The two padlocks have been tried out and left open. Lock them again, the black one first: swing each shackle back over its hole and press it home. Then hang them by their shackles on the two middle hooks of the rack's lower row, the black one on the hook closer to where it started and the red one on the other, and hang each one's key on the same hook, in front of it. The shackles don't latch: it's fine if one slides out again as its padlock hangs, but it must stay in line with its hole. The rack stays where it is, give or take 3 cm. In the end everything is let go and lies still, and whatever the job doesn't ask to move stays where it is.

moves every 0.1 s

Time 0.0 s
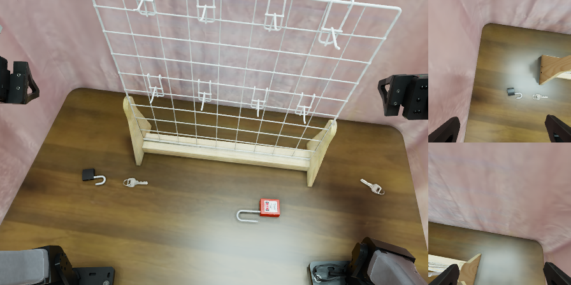C558 R588605344500553585600497502092 L411606338499588547600501501092

L502509500500508502461
L504518501500516503461
L506527501500524504480
L508525501503528504500
L508523501506530504500
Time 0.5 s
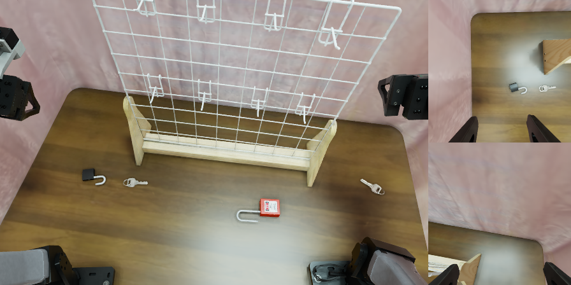C558 R588605344500553585600497502092 L411618338504591541598504482054

L509524502507531503500
L510526502507532503500
L510528503507533503500
L510530502508533503500
L510530502508533503500
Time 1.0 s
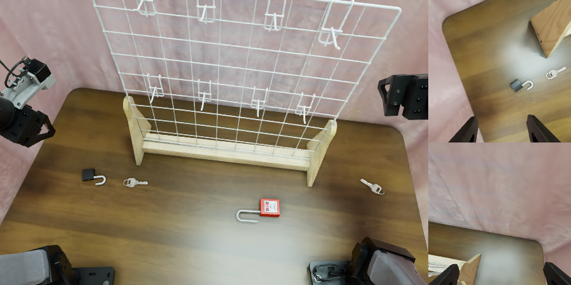C558 R588605344500553585600497502092 L413634337514591538586507449054

L510530501509533502500
L510530501509533502500
L510532500508532502500
L511533500508532501500
L511535500507532501500
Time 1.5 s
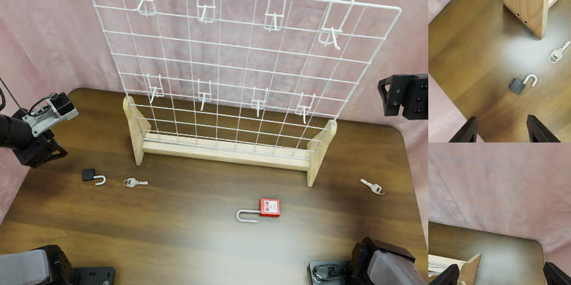C558 R588605344500553585600497502092 L414649336523591534562513423054

L510537499506532501500
L510535498505532500500
L510530498505529500500
L509522499504524499500
L509518498503520498500
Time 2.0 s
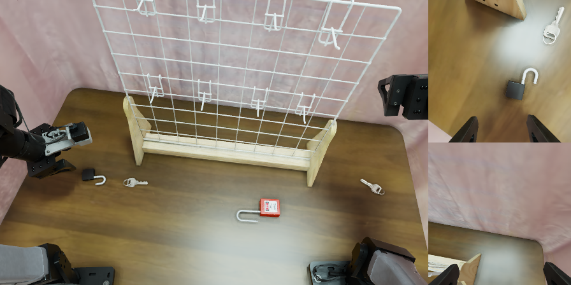C558 R588605344500553585600497502092 L415663336529591528533518407054

L509515497502518497500
L510514495501515497500
L511512493500513496500
L510509493499511496500
L510509493497508495500
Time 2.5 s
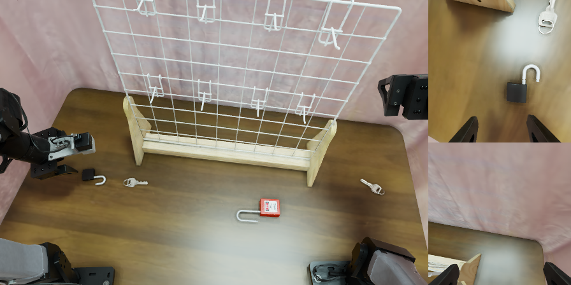C558 R588605344500553585600497502092 L416668336531592525519520404054

L510510493496505494500
L510510493495504493500
L510508493495503493500
L510505492495503493500
L510501493497502494500
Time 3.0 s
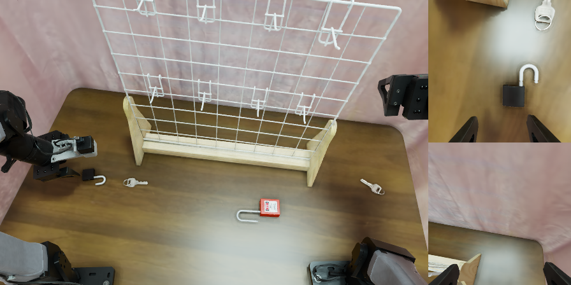C558 R588605344500553585600497502092 L416671336532592521517516403054

L510499494498502494500
L510499494498502494500
L510499494498502494500
L509499494498501495500
L507500493497501496500
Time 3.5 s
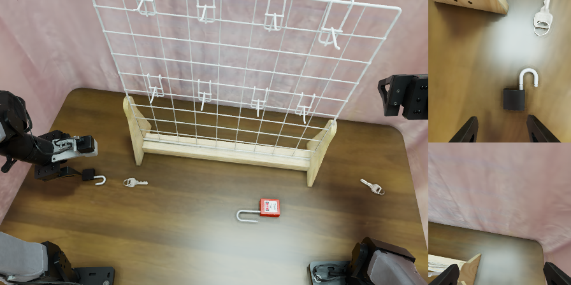C558 R588605344500553585600497502092 L417671336535591522516517403054

L505501493497501497500
L503501494497500498500
L501501496
L500501497
hold
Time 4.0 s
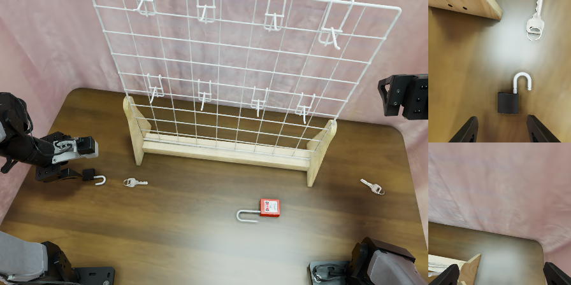C558 R588605344500553585600497502092 L418671334538591519516514402054

hold
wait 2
L500509499496501499500
L501515499494502498500
L501514500494502499500
L500511503496502499500
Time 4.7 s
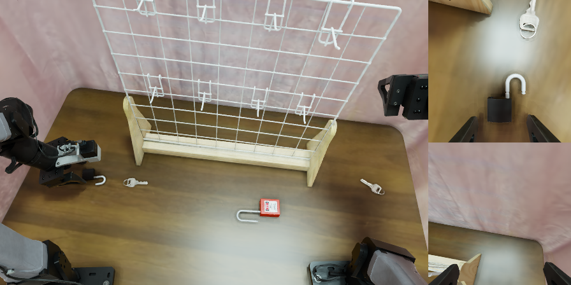C558 R588605344500553585600497502092 L419676333540591512516506401054

L499507505498502500500
L498507506498502500500
L498505508499501500500
L497503510500501500500
L497503510500501500500
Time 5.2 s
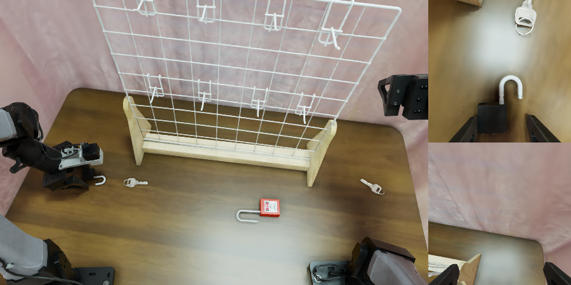C558 R588605344500553585600497502092 L419680331542590505515498401054

L497504510499501500500
L498504509
L498501509
L498501507
L498501507
L498501507
L498501507
L497501507
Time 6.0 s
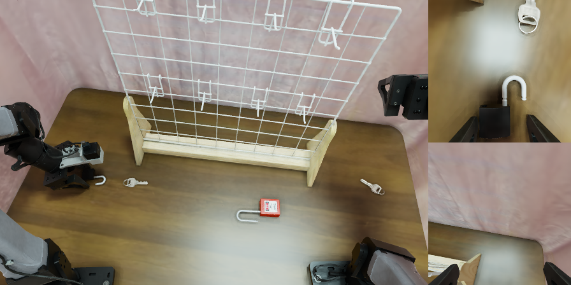C558 R588605344500553585600497502092 L419682332543590503515496401053

L497501506
L497501505
L498501504
L497501504
R489499492503493496460 L497501504501500501467
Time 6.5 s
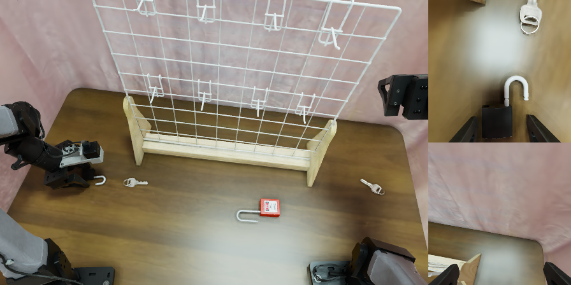C558 R588605344500553585600497502082 L419682333544590504515497401045

R478498484506487492460 L497501504501500501467
R466498476509480489466 L499500500499500501484
R458495473512476487485 L500500498499500501490
R455496477512474487493 L499496498499500501490
R455499481511473487500 L499492498499500501490
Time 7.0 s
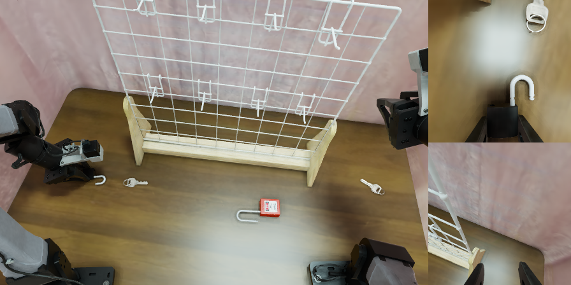C558 R576605334488545589596482522039 L419682334543590505514498401032

R457499486512474487500 L499483498
R460499490512475487500 L499474498
R460497493514475487500 L507469494499501499490
R462495495516476487500 L515467489
R463496497517477486500 L525468484499502496490
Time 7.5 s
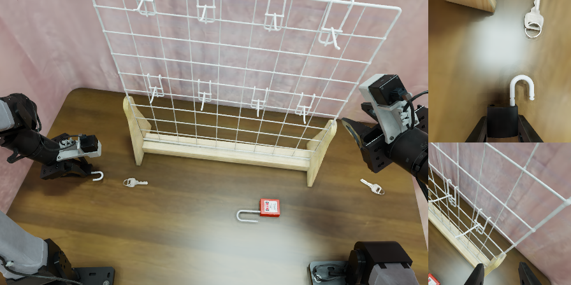C558 R561608329467540586582467547039 L419677335543590505514499401032

R465497498518478486500 L533469482498502494490
R468497497519480487500 L539473479497502492490
R470498495520481487500 L543475476496501490490
R470498491521481488500 L547476473496501489490
R471499489522481488500 L548477472495500488490
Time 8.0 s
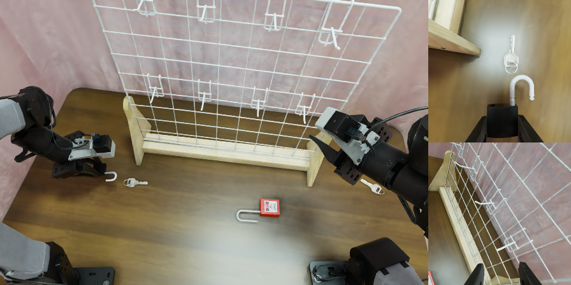C558 R545614325445533577555445563039 L432669331546589502505500400032

R471501488522481489500 L548477472495500487490
R472502488521481489500 L548477472495500487490
R471503487521481489500 L547478472495500487490
R471504486521481489500 L547477471495501487490
R470505484521481490500 L546477472495501486490
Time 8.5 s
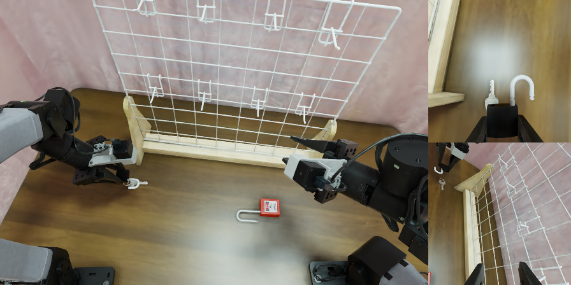C558 R534620318430530565529429564039 L447665325554584498499498400032

R471505485522482491500 L545477473495501486490
R472504484522482492500 L544477474496501485490
R472504484522482492500 L544477475497502485490
R472504483522482492500 L543476477497502485490
R471507483521482491500 L543476478497502485490
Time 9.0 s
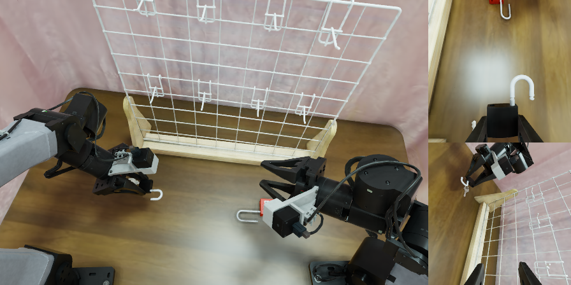C558 R521628308417529547499414551039 L464659315563577490490495401032

R471510482520482491500 L541475479497502485490
R471511482519482491500 L540475478497503485490
R472508481520482492500 L538474479497503484490
R474506481519482493500 L536474480497503485490
R481500488516487496500 L527478485498502487490
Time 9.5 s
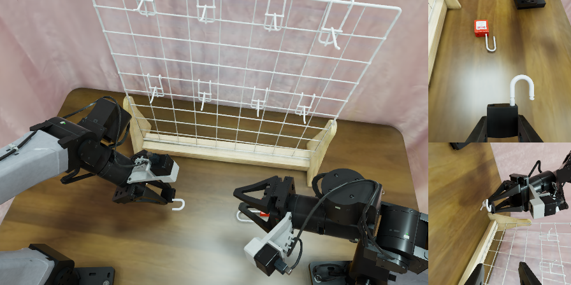C558 R511635299411535530474408531039 L477654308570569483483493402032

R484499490514489497500 L524478487498502488490
R485499490513490497500 L521479487498502488490
R485500488512489497500 L520479486499503488490
R487499491510491498500 L517480487499502489490
R489495497507495500500 L515481489499502490490
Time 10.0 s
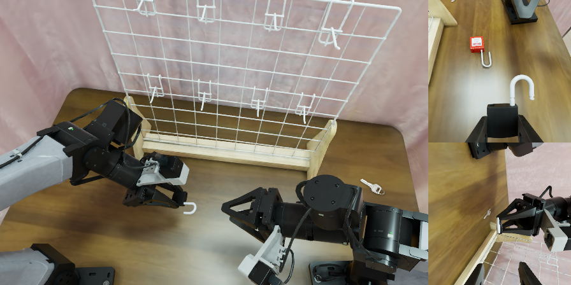C558 R506639295411540523463408516039 L483651305574564480480493402032

R490493500505497501500 L514482489499502490490
R491491502503498501500 L513483489499502491490
R491489502503499501500 L513483489500502491490
R490487503502499502500 L512482489500503491490
R489484503502499503500 L512482489500503491490
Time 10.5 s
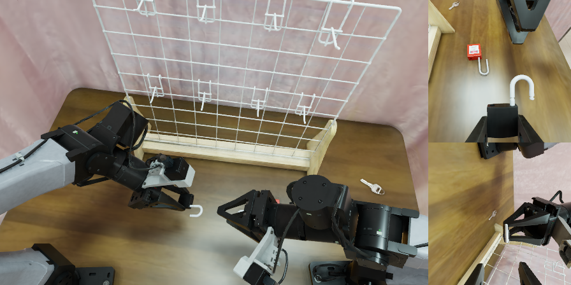C558 R505642295413544521458410515039 L487650303575562478478493403032

R491483502503499504500 L509483491500502491490
R492481502503499505500 L508484493500502492490
R493481502503500505500 L506485494500501492490
R493480501503500505500 L505486493500501492490
R493480501503500505500 L505486493500501493490
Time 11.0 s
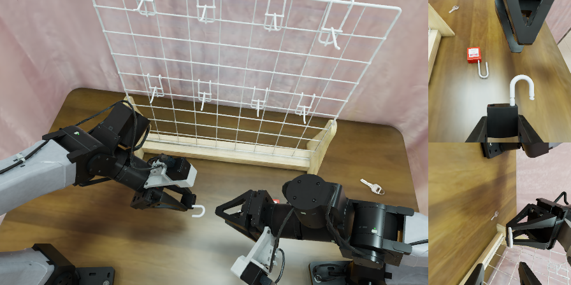C558 R504643295414546521456411516039 L488649303576561478477493403032

R493481501503499505500 L504486493500502493490
R495485502502500505500 L504487495500502494490
R497491501501500503500 L503492497500501496490
R498496501 L502496498
R499498500
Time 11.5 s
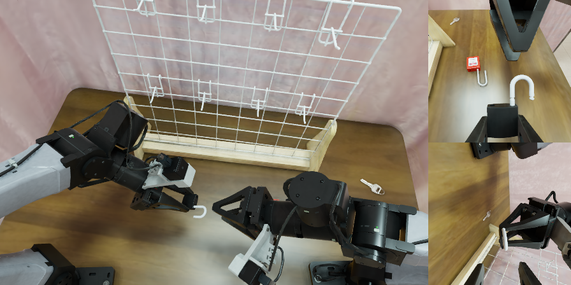C558 R502639295412542522460409514039 L489646301579556477476494403032

hold
hold
L499502500
L499502500
hold
hold
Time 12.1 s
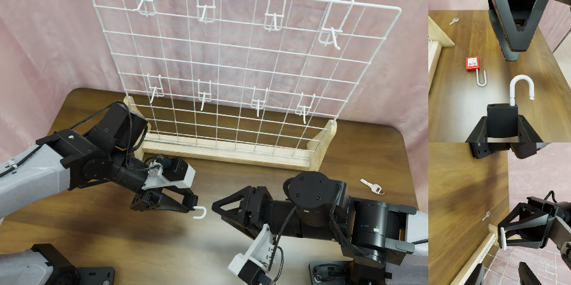C558 R502638295412541522461409513039 L489646301579556476476494403032

hold
R496499502500500499500
R492497503501499498500
R489499504500499496500
R488503504500499495500
R492505502500499496500
R494506501500499496500
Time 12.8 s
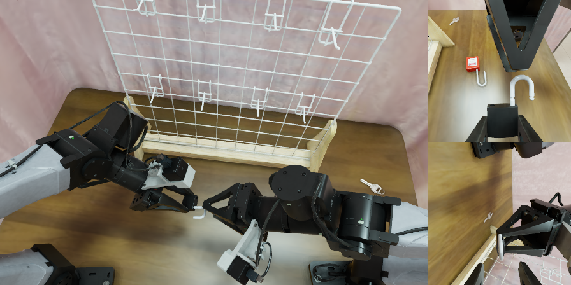C558 R498639297414546521456411514039 L489646301579556476476494403032

R494503501500499497500
R493504502500499496500
R493505502500499496500
R494506502500500496500
R495506501500500496500
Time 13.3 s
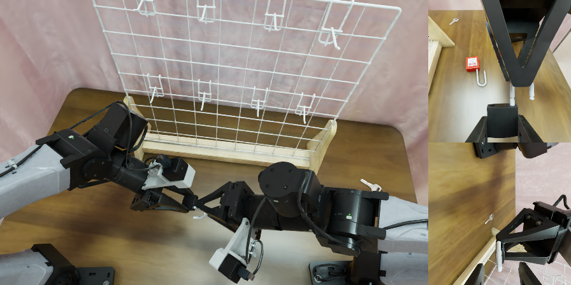C558 R495640297415549520453413515039 L489646301579556476476494403032

R497504501
R499503501
R500502501
R501503500
R501503500
R501503500
R501503500
R501503500
R501502500
R501502500
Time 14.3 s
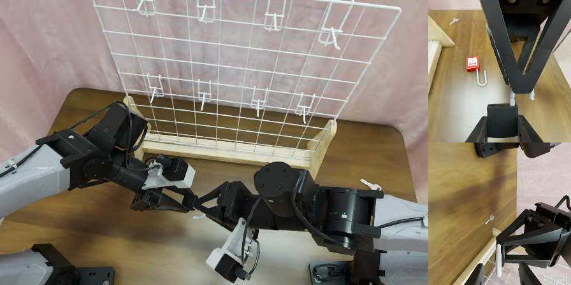C558 R495641297416550520452414514039 L489646301579556477476494403032

R501502500
R501502500
R501503500
R501502500
R501502500
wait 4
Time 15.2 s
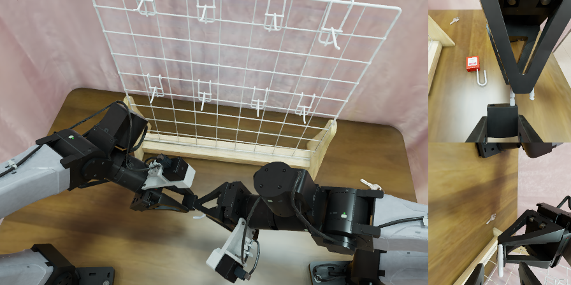C558 R495641297416551520451414515039 L489646301579556477476494403032

R500500500500500500468
R500500500500500500468
R500500500500500500485
hold
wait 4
R500499500481511506500
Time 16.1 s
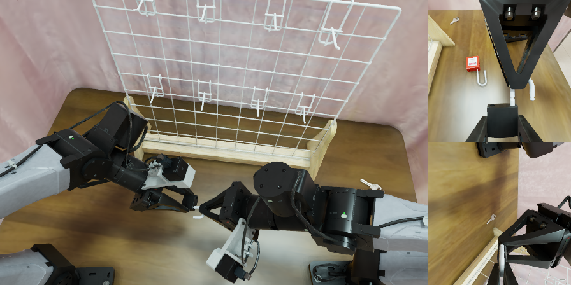C558 R495641297417551520451414516005 L489646301579556477476494403032

R500500500461523510500
R500500500445533514500
R500500499436538517500
R500501499432540518500
R501501499429542518500
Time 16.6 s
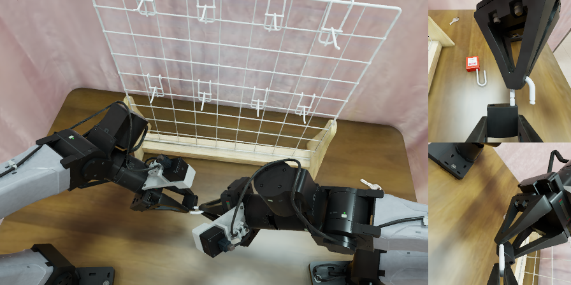C558 R495641297416551521482438576005 L489646301579556477475494403032

R501502499428542518500
R501502499427543518500
R501502498427543518500
R501502498427542518500
R501502498427542518500
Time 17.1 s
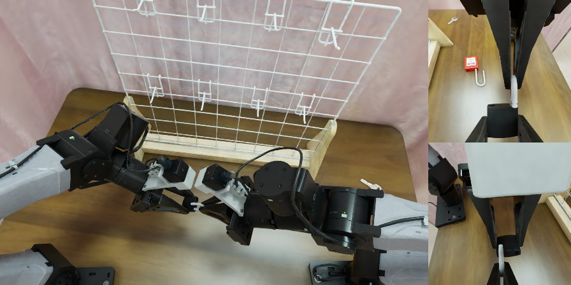C558 R495641298417551523531507595005 L489646301579557476475494403032

R501502497427542519500
R500502496427541519500 L500499502
R500502496427541519500
R500501496427541519500
R499501495427541519500 L500499502
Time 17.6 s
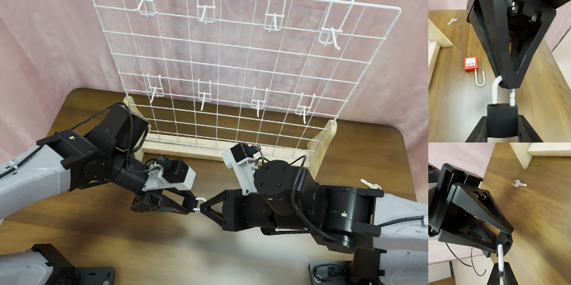C558 R495641298419553523558578523005 L489646300579556476474494404032

R499500495447529515500 L500499502
R498500495466518510500 L500499502
R496500496481508506500 L501499502
R494501497489504504500 L501499502
R492502497493501503500 L501499502
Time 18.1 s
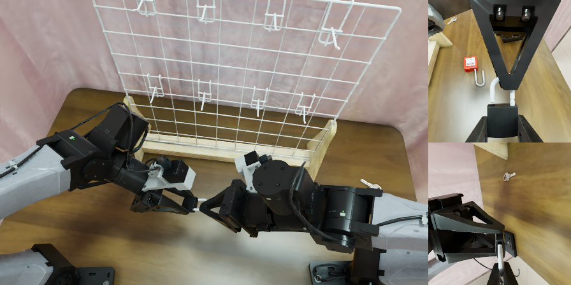C558 R495642298419554523552584483005 L489646300579557476475494403032

R490503498495500503500 L501499502
R492502497496500503500 L501499502
R492502497496500503500 L501498501
R492502496496500503500 L501498501
R493501496496500503500 L501498501
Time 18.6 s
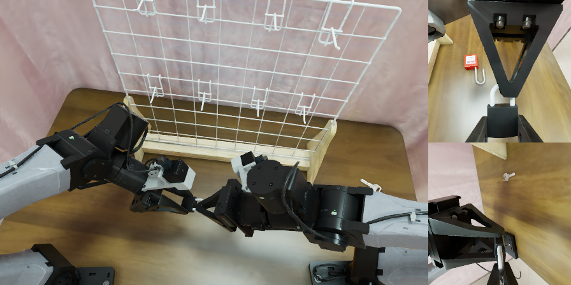C558 R493643299419555523552584482005 L488647301578558476476493403032

R494500496496499503500 L502497501
R494499496497499503500 L503496501
R494499495497499503500 L503496501
R494499495497499503500 L503496501
R495498495497499503500 L503496501
R495498495497499503500 L503496501
R495498495497499503500 L503496501
R496498495497499503540 L503496500
R497497495497499503540 L503496501
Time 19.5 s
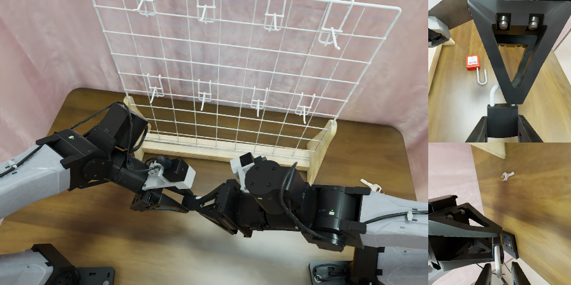C558 R493644298419555522551584480033 L489646302579557478476496403032

R502494494498499503540 L501498499
R507491495499499503520 L498503495497501501490
R517485493500499502511 L494506495497499503490
R526482491 L492508495497497504490
R531490492506495495500 L489511496497494506490
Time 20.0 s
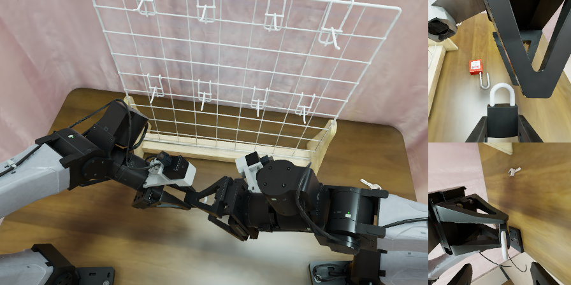C558 R496638296416550521547586481064 L490644302580555478476497403032

R531501493511491490500 L486513496498491507490
R529512496516487484500 L482518496499489509490
R527516498519485483500 L481522498499487511490
R525516499520483483500 L481524500500486512490
R525516500521482483500 L481525501500485512490
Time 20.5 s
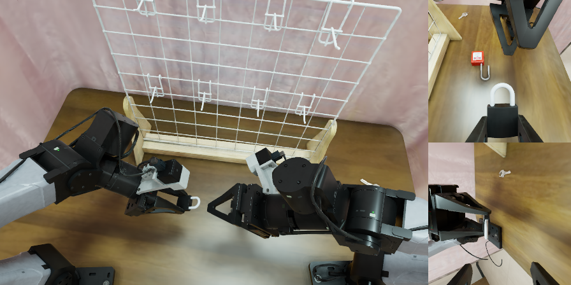C558 R504641296422559519561580502064 L486646301580559486486495401032

R524517501521481483500 L480526501501485512490
R523517501521480484500 L480526502501484511490
R523518502520479484500 L481527503501484511490
R522518502520478484500 L481527503501484511490
R522520502519478483500 L482527503501484511490
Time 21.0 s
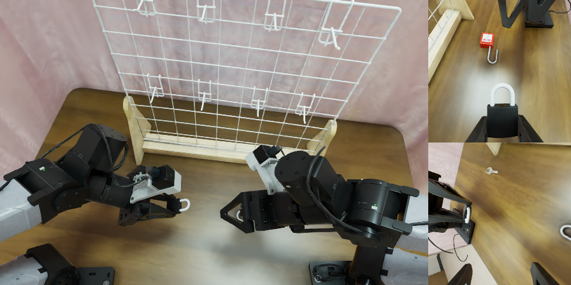C558 R510647298429567519570566529064 L481651301576565498502494400032

R522522502518477483500 L482527503501484511490
R523524503517477482500 L482528504502484511490
R523524503517477482500 L482528505502484511490
R523524502516476482500 L482528506502484510490
R523524503515476483500 L482527507502484510490
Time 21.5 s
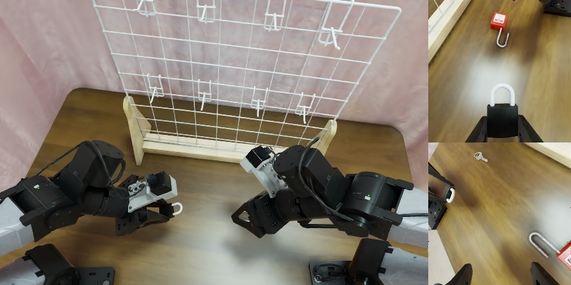C558 R516653300437576518569544557064 L476657300570571508518494402032

R524525504514476483500 L481527508503484510490
R525525503514476483500 L482527508503484510490
R525525502513475482500 L481527508503484509490
R526526502513474482500 L481527508503484509490
R528528502512475481500 L481527509503484509490
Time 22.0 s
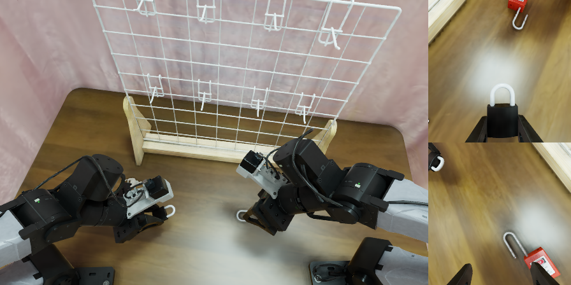C558 R522660305447583518556518581064 L471665301562576519535495406032

R529527503512475481500 L482527508503484509490
R529527503511474480500 L482527508503485510490
R531528504511475479500 L482526508503486510490
R531527504510475479500 L482526508502487510490
R530524504510476480500 L482526507501488511490
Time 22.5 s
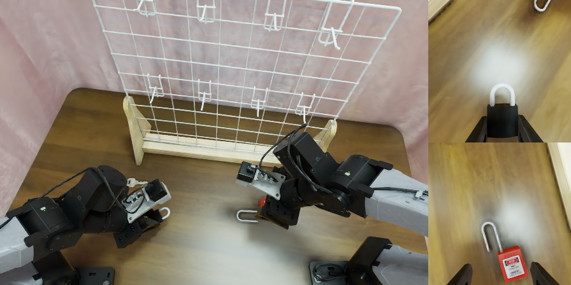C558 R528666310457588518532497595064 L467672301554581525547496412032

R526520500507481483500 L485522505501491510490
R524517499505483485500 L486522503500493511490
R523515498504485486500 L486521502499495510490
R523515498503486486500 L486521502499496511490
R521513497502487487500 L487519501499497510490
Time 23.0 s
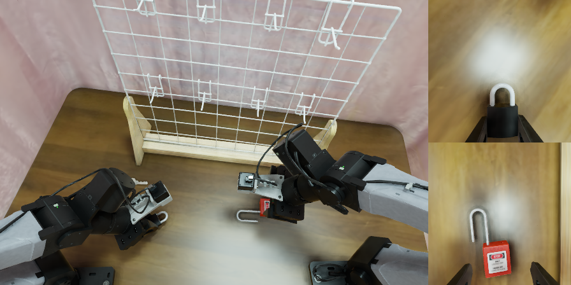C558 R531669312463591519513485598064 L465678300546586521551494414032

R520511498501491489500 L488516502500497509490
R519509500499494491500 L488514503501497508490
R519507502499497493500 L489513504501497508490
R516506500498498494500 L490511504502498507490
R513504497498498495500 L491508504503498507490
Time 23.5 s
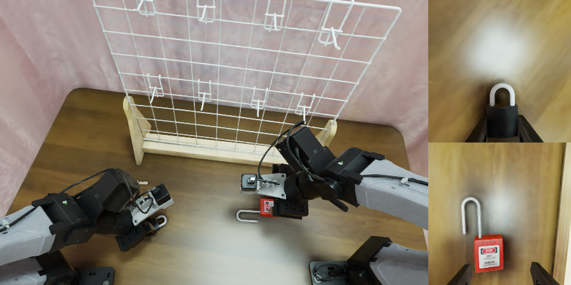C558 R534671314467592519508482598064 L464681299542589517551493415032

R511504495498498495500 L492505505504498505490
R510503495498498495500 L491505506504498505490
R510503495498499495500 L491505506504498505490
R510503495498499495500 L492505505504498505490
R510503495498499496500 L493505503503499504490
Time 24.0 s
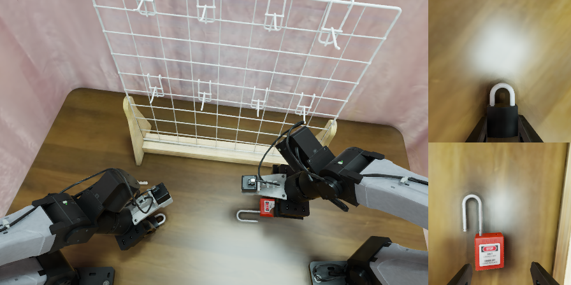C558 R535671314468593518506483598064 L463681301540589521553496415032

R508503496498500497500 L494505501502499503490
R505502498 L496504499
R502501498 L497504497
L499502497
L500501497
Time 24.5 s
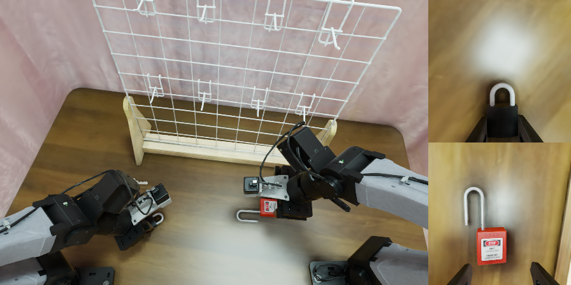C558 R537672313470594517505484598064 L462682301538590522554498416032

hold
hold
hold
R498508498496501498500
R497515497492502495500
R498515497491502495500
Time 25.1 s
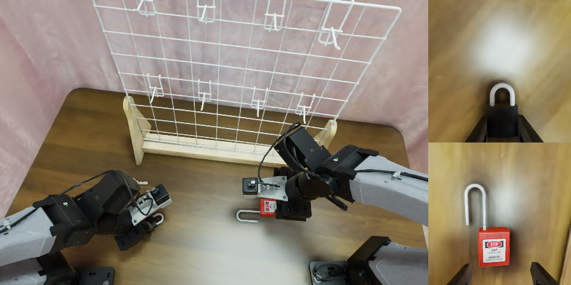C558 R537674313473595514505486599064 L462682301538590522553498415032

R497514498492502495500
R496511498494502496500
R496511498494502496500
R497510497494502497500
R497509498495502497500
